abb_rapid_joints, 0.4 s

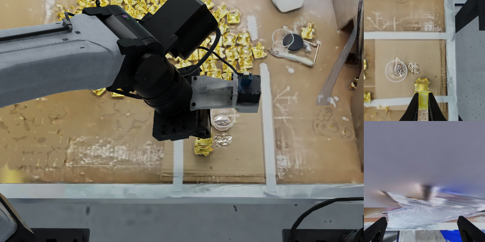R joints -97 93 82 -87 -55 -103, 105 -529 240, 83 -2 -56, -1 -100 4, 94. L joints -47 89 54 -37 21 42, 177 -26 84, -6 -45 -89, -100 5 4, 15. Camera -114 0 721, 43 1 -90, 1 -100 -1
T_ROB_R: MoveAbsJ [-97.5,93.3,81.7,-86.8,-55.4,-102.9], vmax, fine, tool0;
T_ROB_R: g_MoveTo 94.3;
T_ROB_L: MoveAbsJ [-46.8,89.4,53.7,-36.6,20.8,42.1], vmax, fine, tool0;
T_ROB_L: g_MoveTo 14.7;

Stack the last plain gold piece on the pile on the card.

T_ROB_R: g_MoveTo 94.6;
T_ROB_L: MoveAbsJ [-46.4,87.7,52.8,-34.8,21.5,43.6], vmax, fine, tool0;
T_ROB_L: g_MoveTo 10.2;
